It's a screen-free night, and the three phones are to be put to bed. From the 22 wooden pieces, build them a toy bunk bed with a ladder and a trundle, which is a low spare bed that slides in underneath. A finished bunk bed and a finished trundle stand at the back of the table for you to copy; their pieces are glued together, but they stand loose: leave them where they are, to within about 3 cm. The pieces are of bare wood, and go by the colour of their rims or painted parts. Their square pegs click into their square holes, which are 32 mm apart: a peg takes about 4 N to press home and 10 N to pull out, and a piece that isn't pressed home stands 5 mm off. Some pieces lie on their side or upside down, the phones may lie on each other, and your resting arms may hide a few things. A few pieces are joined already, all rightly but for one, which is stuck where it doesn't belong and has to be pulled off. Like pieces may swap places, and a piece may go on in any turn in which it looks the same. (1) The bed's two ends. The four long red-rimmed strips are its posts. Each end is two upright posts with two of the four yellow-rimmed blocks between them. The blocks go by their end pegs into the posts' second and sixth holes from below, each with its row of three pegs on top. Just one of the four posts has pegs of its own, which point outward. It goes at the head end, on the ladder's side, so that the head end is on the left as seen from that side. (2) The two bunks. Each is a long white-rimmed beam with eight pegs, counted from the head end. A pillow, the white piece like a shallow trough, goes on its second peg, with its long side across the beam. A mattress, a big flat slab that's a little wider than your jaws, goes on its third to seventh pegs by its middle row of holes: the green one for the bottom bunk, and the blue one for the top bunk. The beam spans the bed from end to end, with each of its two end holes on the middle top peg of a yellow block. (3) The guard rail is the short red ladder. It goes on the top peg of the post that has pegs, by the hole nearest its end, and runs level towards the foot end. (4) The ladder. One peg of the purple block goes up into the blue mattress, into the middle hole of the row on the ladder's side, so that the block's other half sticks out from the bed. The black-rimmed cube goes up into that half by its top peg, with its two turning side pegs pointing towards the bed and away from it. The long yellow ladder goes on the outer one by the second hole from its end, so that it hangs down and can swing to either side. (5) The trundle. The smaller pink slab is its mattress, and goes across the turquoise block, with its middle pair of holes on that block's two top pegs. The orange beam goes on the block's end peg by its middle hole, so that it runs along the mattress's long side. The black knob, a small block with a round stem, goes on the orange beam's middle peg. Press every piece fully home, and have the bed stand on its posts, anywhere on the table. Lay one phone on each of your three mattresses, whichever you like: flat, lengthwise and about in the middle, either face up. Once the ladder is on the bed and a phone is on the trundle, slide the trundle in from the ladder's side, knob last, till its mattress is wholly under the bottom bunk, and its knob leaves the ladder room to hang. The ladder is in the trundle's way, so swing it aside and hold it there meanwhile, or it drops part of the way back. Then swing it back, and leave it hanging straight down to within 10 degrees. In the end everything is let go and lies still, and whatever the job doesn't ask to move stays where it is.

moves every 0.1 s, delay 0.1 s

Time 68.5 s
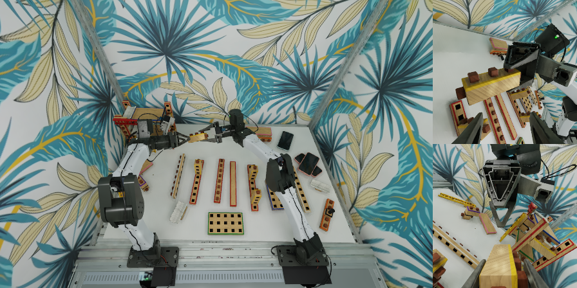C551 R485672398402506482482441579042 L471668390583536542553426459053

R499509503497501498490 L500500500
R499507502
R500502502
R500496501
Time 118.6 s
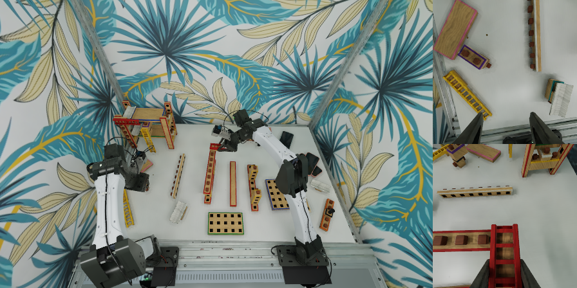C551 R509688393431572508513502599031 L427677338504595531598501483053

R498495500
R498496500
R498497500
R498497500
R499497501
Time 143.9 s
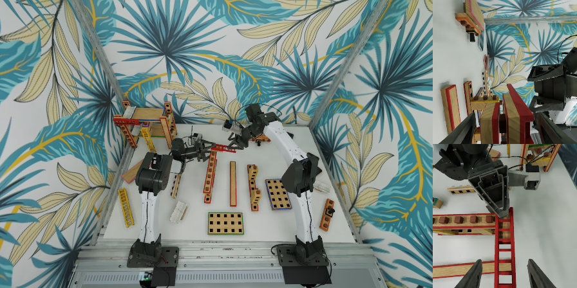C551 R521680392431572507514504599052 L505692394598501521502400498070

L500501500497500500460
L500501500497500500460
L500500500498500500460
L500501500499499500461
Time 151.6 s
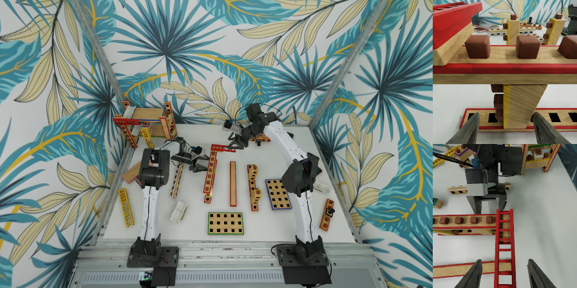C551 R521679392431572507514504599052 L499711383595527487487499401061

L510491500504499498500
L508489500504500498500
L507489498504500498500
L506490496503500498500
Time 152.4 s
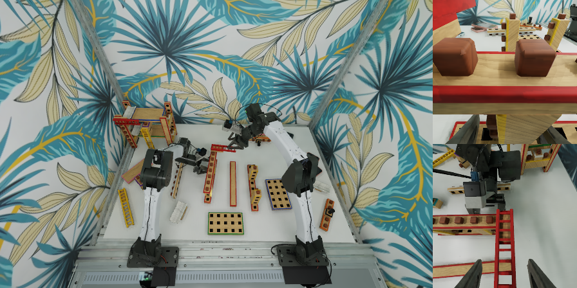C551 R521679392431572507514504599052 L504712381595527486486498401061

L500489500504500498500
L500489500504500498500
L500489500504500498500
L500489500504500498500
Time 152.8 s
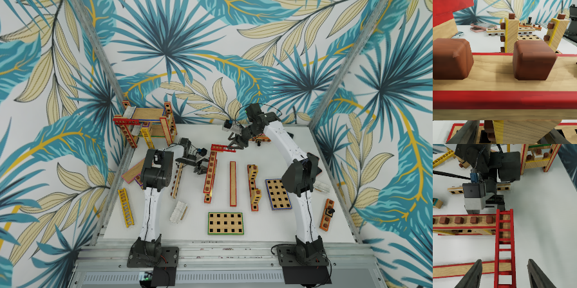C551 R521679392431572507514504599052 L504712381595527486486498401061

L500490501503500498460
L500493501502500498460
L500497501501500499460
L500498500501500499460
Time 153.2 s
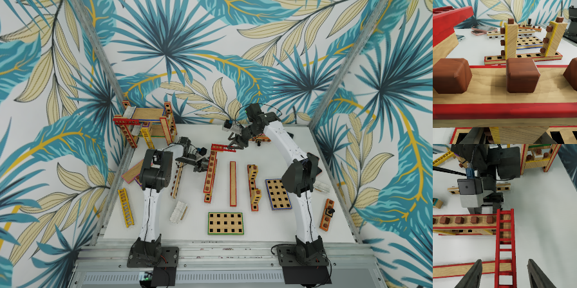C551 R521679392431572507514504599052 L504710381595526486486500401043

L499498500501500499460
L499498500501500499460
L500498501
L500498501
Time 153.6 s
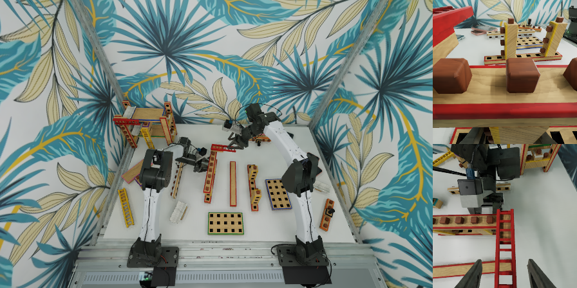C551 R521679392431572507514504599052 L504710380596526486486501401043

L500498501
L500498501
L500498501
L500498500
L500498500
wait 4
R513499501499505497500 L500491499498500500490
R525498502497510494500 L500482498497500501490
R545493501495516492500 L500474499498499501490
R562491501494521491500 L500468501499499500490
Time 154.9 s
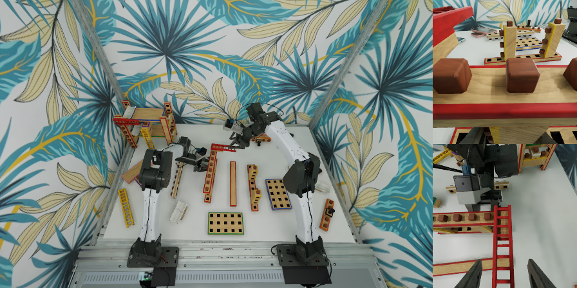C551 R525677392433574511519503598052 L504707380596526487485503401043

R575492494492525490500 L499469505502499500490
R579494488491527490500 L498473507502498500490
R577497479490527490500 L497476509505498499490
R574500474490527490500 L497476511508498499490
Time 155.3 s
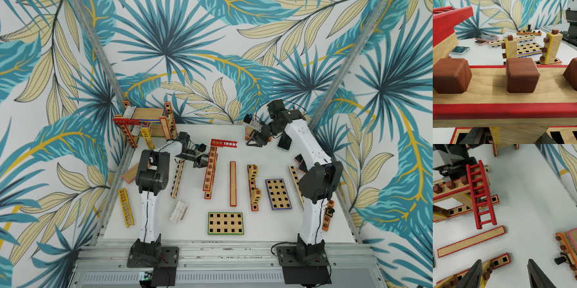C551 R550670389445580524545504589052 L504698381596525489485510402043

R572505468489528490500 L495472516515497498490
R571507464489528490500 L493470520520497497490
R569511458489529491500 L489467522525496496490
R567513454489529491500 L487467521527495496490
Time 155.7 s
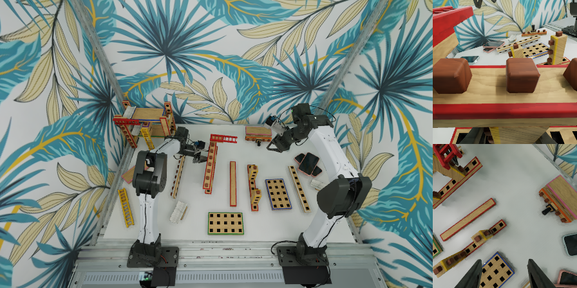C551 R573667377460586532569504573052 L503689386597523495488531406043

R563517448489530491500 L486469518528495497490
R560518446489530492500 L486469517528496497490
R555522442489530492500 L487470516528496497490
R551524441489530493500 L487472514528496497490
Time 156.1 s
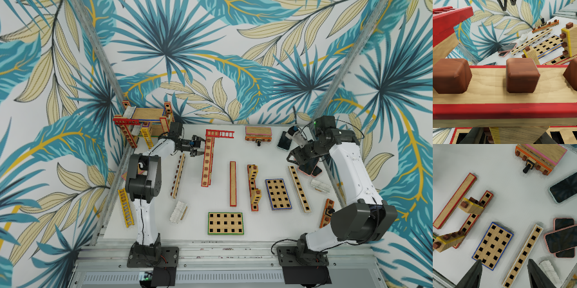C551 R592668359478591536588502548052 L499679389598519504492557418043

R541528442489527494500 L487475512527496497490
R533529445490524495500 L487474512528496498490
R523527457491518497500 L487473511530496498490
R516524467492514498500 L487473511531496499490
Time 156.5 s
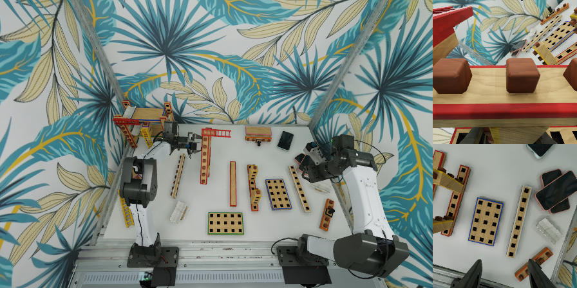C551 R603673341493593535597499524052 L496673391598514511496576436043

R509518482494508499500 L486474509532496499490
R505516491494505500500 L486475508533495499490
R503513497495503500500 L485478505532494499490
R502513498495502501500 L484478504532494500490
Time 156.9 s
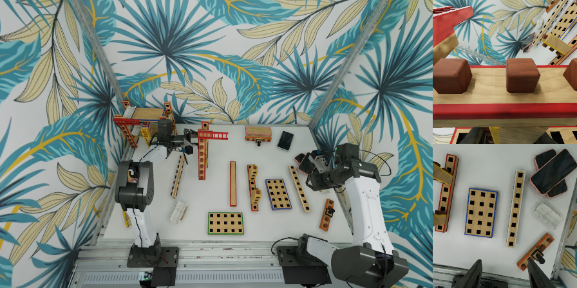C551 R605675337496594534598497519052 L492667390598508516499592460043

R502513498495502501500 L484480503531494500490
R502512498495502501500 L485481503529493500490
R502510499496502501500 L486486502526493500490
R501507501497501500500 L487489503523493501490
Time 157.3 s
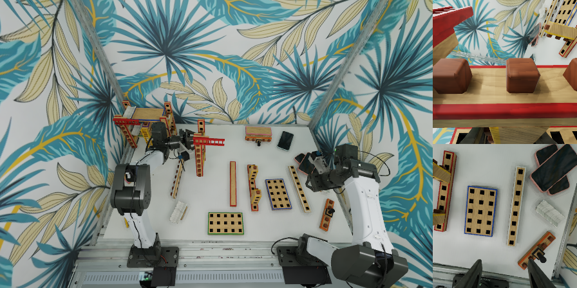C551 R605677336496595532598498518052 L489664387598502518501599484043

R501505501 L488494504520492501490
R500502501 L489498505517492500490
L491505507512492500490
L493509510510492500490
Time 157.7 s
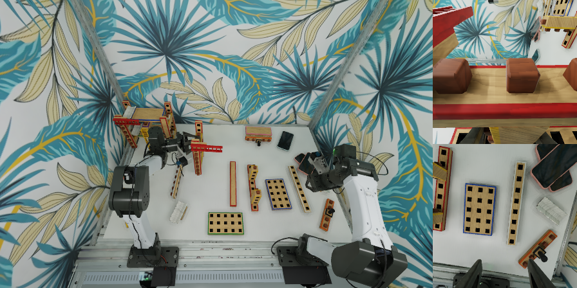C551 R605678336496595530599499517052 L487665384598500519501600499043

L494519513504492500490
L495530514499493499490
L495528516496493499490
L495523516496492499490
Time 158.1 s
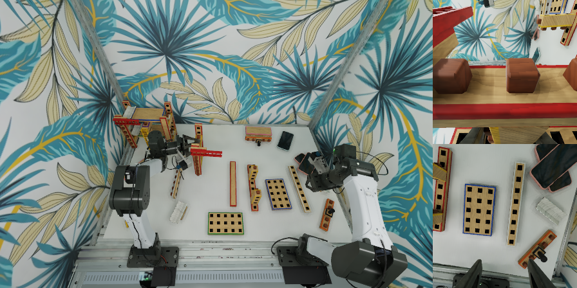C551 R605678336496595530599499517052 L487669383598499518500600503043

L495512516497492499490
L495506516498492499490
L495507516498492499490
L495507516497492499490
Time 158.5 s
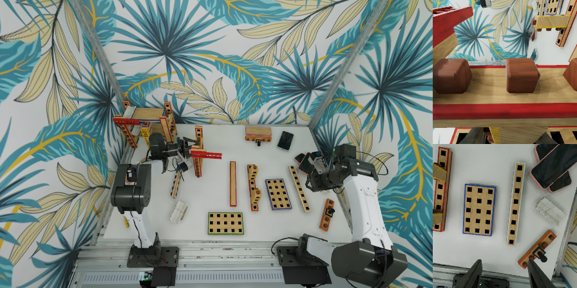C551 R605678336496595530599499517052 L487670383598499518501600504043

L495507515497493499490
L496506513497493500490
L496502510499495500490
L498499506500497500490
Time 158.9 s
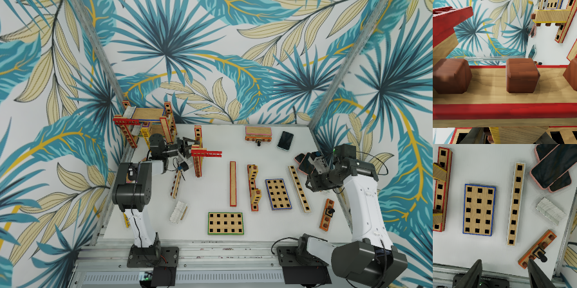C551 R605678336496595530599499517052 L486673386597499523501600501043

L499498503
L500499501
hold
hold
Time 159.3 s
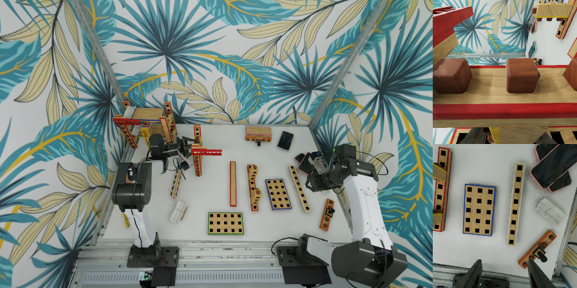C551 R605678336496595530599499517052 L486673387597499525501600501043

L500502501
L499505501502500500490
L499508501
L499509500
L499508499
L500508498
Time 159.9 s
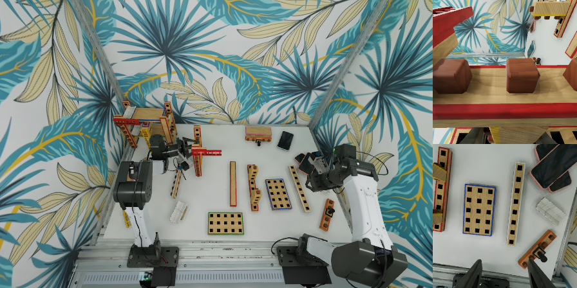C551 R605678336496595530599499517053 L485675388597499525501600501043

L500509497500500500490
L500510497
L500510496
L500509496
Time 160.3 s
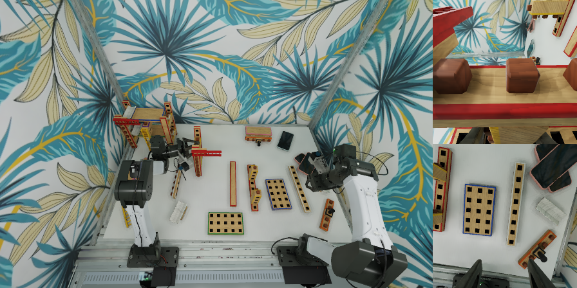C551 R605678336496595530599499517053 L485677388597499525501600501043

L500508496
L500506495
L500506495
L500506495
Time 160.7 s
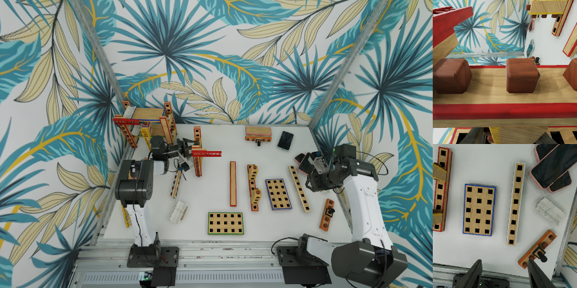C551 R605678336496595530599499517053 L485677388597499525501600502043

L500506495
L500504496
L500502498
hold
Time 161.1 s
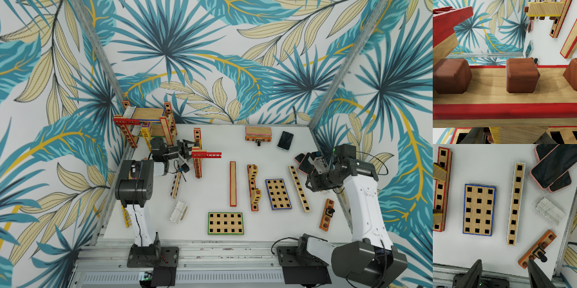C551 R605678336496595530599499517053 L485679387597499525501600501043

hold
hold
hold
L500500500499501500523
L500500500499501500523
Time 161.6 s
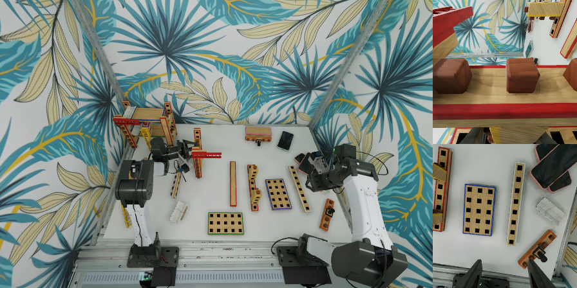C551 R605678336496595530599499517053 L485678387597499525501600501043

L500500500499500500521
hold
hold
hold
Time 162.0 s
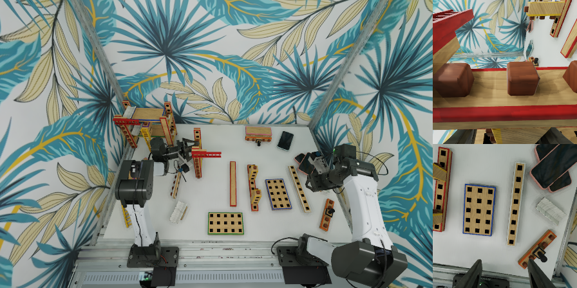C551 R605678336496595530599499517053 L485678387597499525501600502064

hold
hold
hold
hold
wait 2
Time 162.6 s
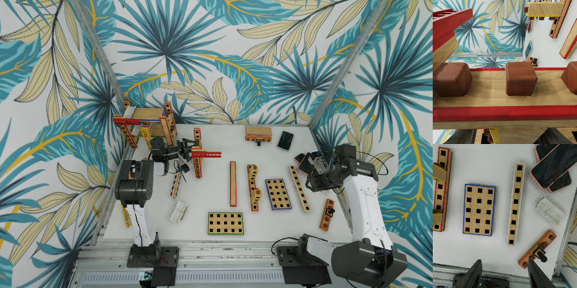C551 R605678336496595530599499517053 L485679387597499525501600500064

hold
hold
R489496496492510504500 L492499495501502500500
R478492493484520508500 L483498490501504500500
R459481506483519508500 L474498488501504500500
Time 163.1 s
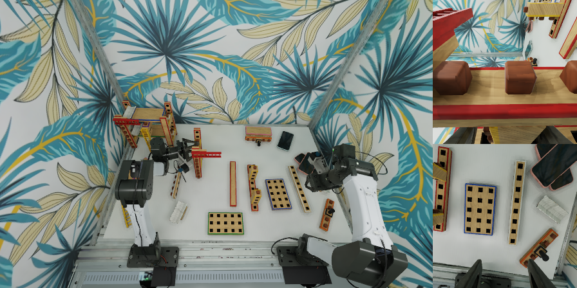C551 R602677336495597525599502512053 L483679387597499525501600500064

R448471518486516506500 L471499486501504500500
R441477532489513503500 L472499485501502500500
R440486539490512501500 L474499486501501500500
R442503541490512499500 L484497488
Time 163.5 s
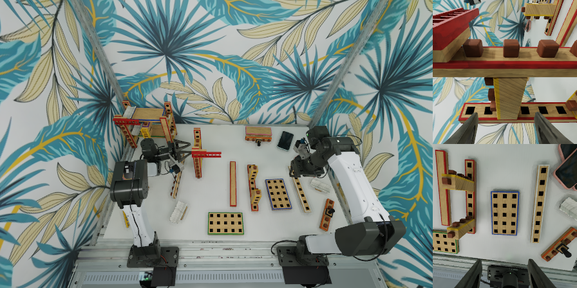C551 R582670347490598515599509506053 L473679386596499526501600499064

R443512541490512498500 L493497491
R443519538492511497500 L501497492
R443522536494511497500 L503498492
R442528531496509497500 L503498493
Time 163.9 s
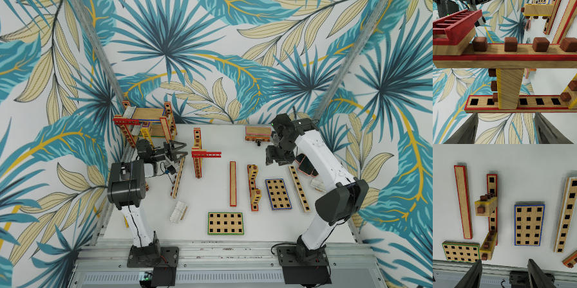C551 R562676361492600506600508500053 L470679385596499526501600499064

R441532529497509497500 L502498493
R442537523498507497500 L502498495
R442540520500506497500 L502499497
R451540513500504497500
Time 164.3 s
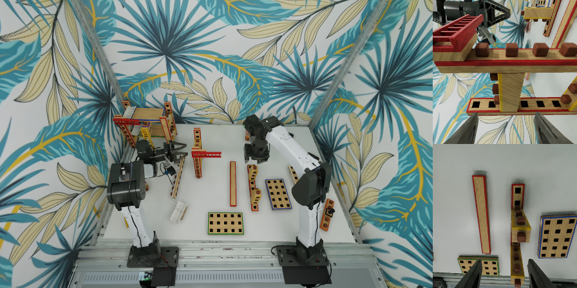C551 R542688368495600502600505496053 L470678384597499525501600500064

R458536510501504497500
R468531510502503498500
R474527510502503498500
R480524511503502499500
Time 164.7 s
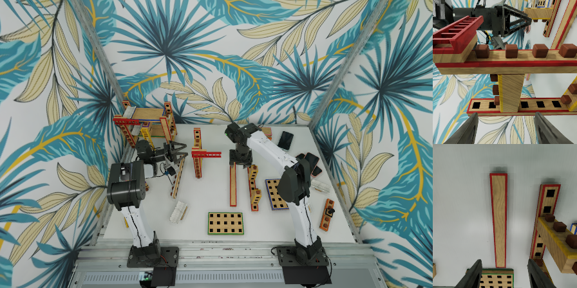C551 R530699369497600500600503496053 L471678383597499525501600500064

R482523512504502500500
R489525510504501500500
R495529507
R503534499499501496500
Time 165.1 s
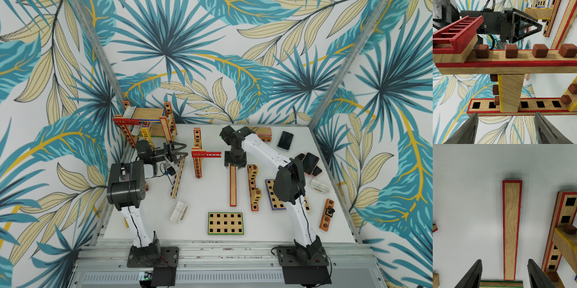C551 R526706371496600502600504495053 L471678383597499525501600500064

R507531494497501496500
R506521496498501496500
R504512499
R501504503
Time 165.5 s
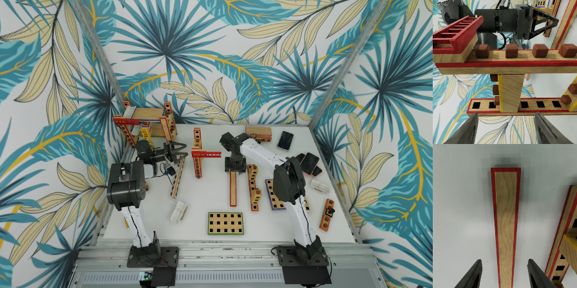C551 R528713369498600499600502495053 L471678383597499525501600500064

R501503503
R502503502
R502503502
R502503502
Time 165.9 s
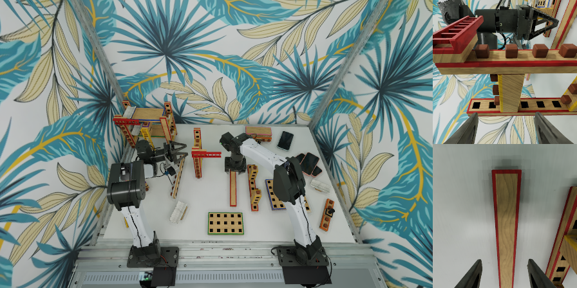C551 R528713369499600500600501495053 L471678383597499525501600500064

R501503501
R500503501
hold
hold
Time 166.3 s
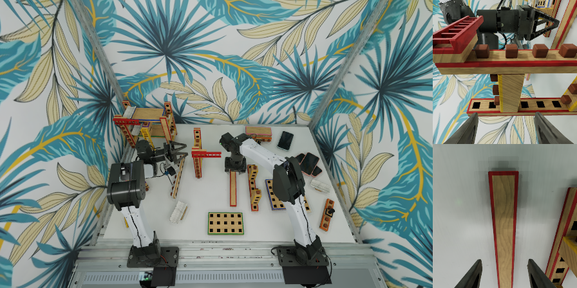C551 R528714370500600500600500494053 L471678383597499525501600500064

hold
R500498499
hold
hold
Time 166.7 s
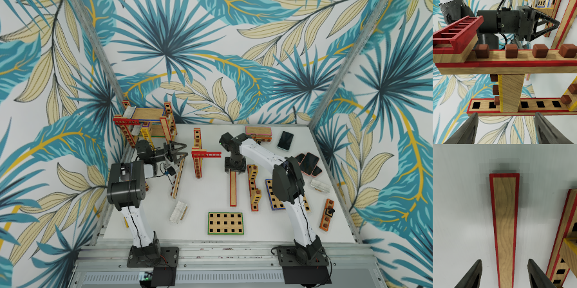C551 R528713370500600500600500494053 L471678383597499525501600500064

hold
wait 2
R497506503502500502500
R495513505503500502500
R495513505503500502500
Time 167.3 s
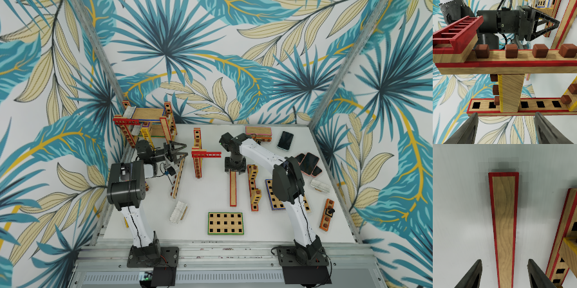C551 R528714370500600500600501494053 L471678383597499525501600500064

R496516503
R497517502
R498519500
R500518498
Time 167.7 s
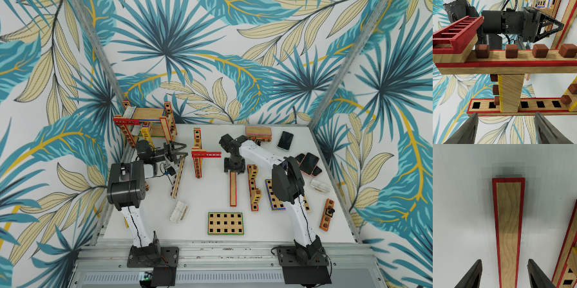C551 R527717371498600502600502494053 L471678383597499525501600500064

R500517497499500499500
R501516496
R501515496
R502516495498500499500
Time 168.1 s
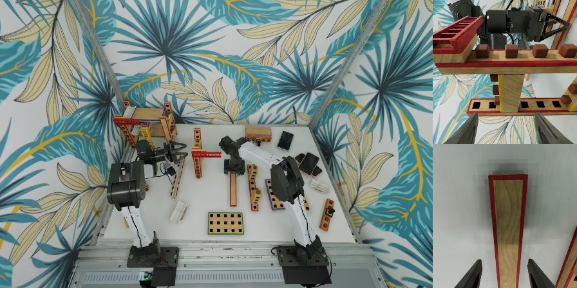C551 R527720371499600502600501494053 L471678383597499525501600500064

R502514495
R501510497
R501510497
R501509497
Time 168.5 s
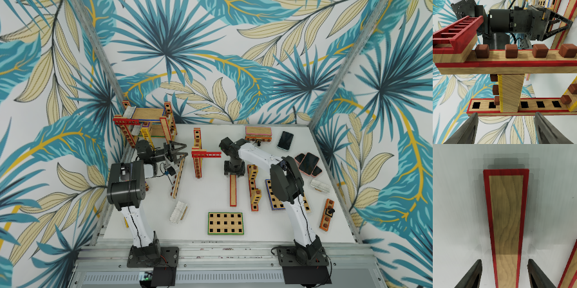C551 R528721370499600501600501494053 L471678383597499525501600500064

R501509497
R501507497
R500504499
R499502500500500500460
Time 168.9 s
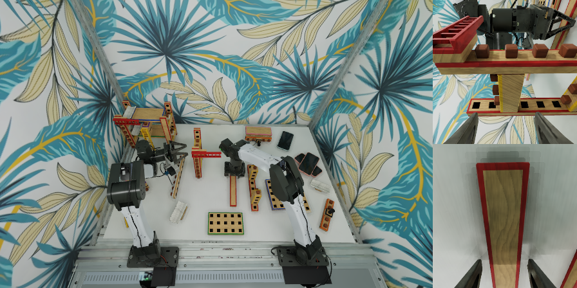C551 R528723369500600500600500494053 L471678383597499525501600500064

R499501500500500500460
R499500499500500500465
R499500500500500500470
R499500500500500500470
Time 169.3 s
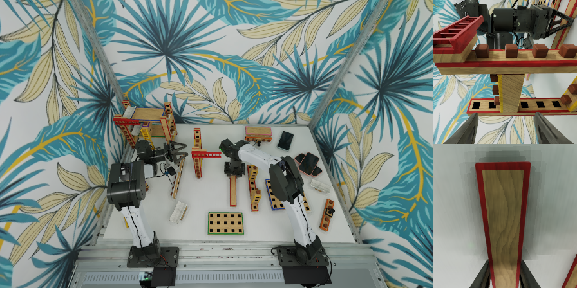C551 R528724369500600500600500494031 L471678383597499525501600500064

R499500500500500500470
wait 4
R502491496498500498490 L498504490486499497500
R504483493496500497490 L497509480471499494500
R504474493496499497490 L496511470462499491500
R504468496498499499490 L494511466460498490500
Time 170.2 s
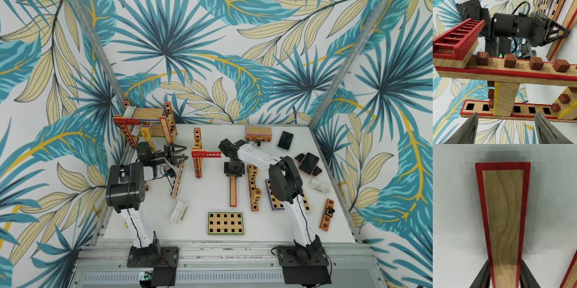C551 R528722368501600498600498494031 L471681378597500526505598481064

R507466497 L494514464460497490500
R510465497 L497515462460497490500
R515460497499498500490 L500514464461497490500
R518454498 L501515465461497490500
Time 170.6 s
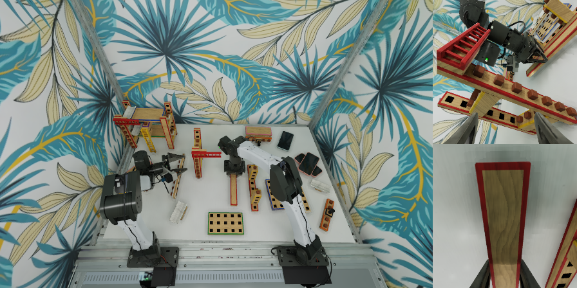C551 R528716367503600496600497494031 L470685366596503529514583445064

R524448498501497501490 L507517465463498491500
R528441497501496502490 L513517464465499492500
R534433499503497503490 L522510472468499495500
R539430498504497504490 L528502481471499498500
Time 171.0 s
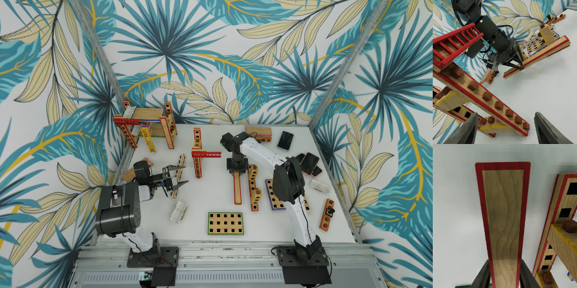C551 R533708367504600494600496496031 L473690354595506529521557420064

R540433495504497504490 L543499492470498502500
R538438494504498504490 L553502498467496505500
R533448492504497503490 L560507502463491507500
R528455492504497503490 L560506509461486509500
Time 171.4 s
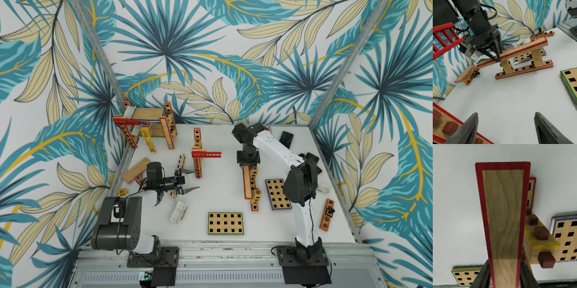C551 R543694366502600497600498495031 L491690348596518521515532406064

R523462495505497504490 L558497511467482508500
R521467498507498505490 L558489509472481507500
R518479499506499504490 L551482499481486504500
R516489499506499504490 L545475493489491501500
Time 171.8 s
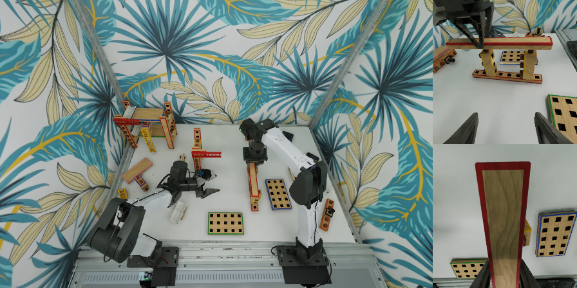C551 R548688366501600500600499496031 L511689344592534521520505402064

R512500495503498502490 L526478499495493499500
R510508491500498501490 L513484505499494498500
R507501494501498502490 L504488510500495498500
R505491498504498503490 L503489510502497498500
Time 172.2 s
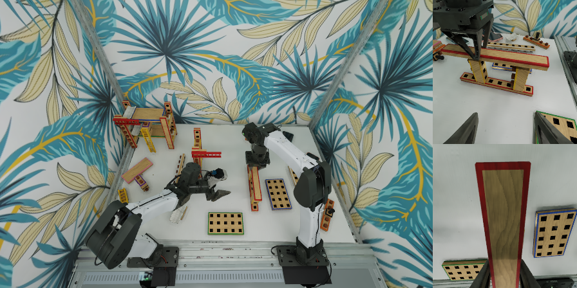C551 R550693363501600498600498496031 L517687342590537522524498403064

R505491499503499502490 L503488509503498498500
R505491499502499502490 L503487508504499498500
R506490499502499502490 L503488507504500498500
R507490499502499502490 L503491505503500498500
